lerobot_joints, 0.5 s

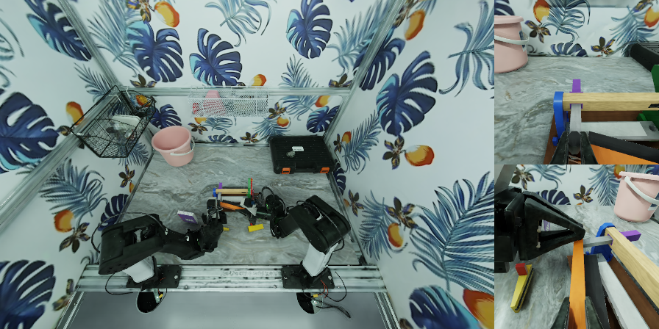R joints 30 104 23 63 -42 -19, 262 -24 82, 26 94 -23, 96 -25 9, 14. L joints -58 101 24 58 -62 -17, 279 75 106, 99 -1 -17, 0 -100 3, 12. Camera -56 -61 808, 63 0 -78, 0 -100 0
{"right_j1.pos": 29.7, "right_j2.pos": 103.8, "right_j3.pos": 22.7, "right_j4.pos": 63.1, "right_j5.pos": -42.1, "right_j6.pos": -18.7, "right_grip.pos": 15, "left_j1.pos": -57.7, "left_j2.pos": 100.6, "left_j3.pos": 24.3, "left_j4.pos": 57.5, "left_j5.pos": -61.9, "left_j6.pos": -17.3, "left_grip.pos": 12}

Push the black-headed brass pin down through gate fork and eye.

{"right_j1.pos": 29.4, "right_j2.pos": 107.6, "right_j3.pos": 22.0, "right_j4.pos": 69.7, "right_j5.pos": -42.3, "right_j6.pos": -19.2, "right_grip.pos": 0, "left_j1.pos": -58.3, "left_j2.pos": 102.8, "left_j3.pos": 23.8, "left_j4.pos": 61.1, "left_j5.pos": -63.2, "left_j6.pos": -14.9, "left_grip.pos": 0}
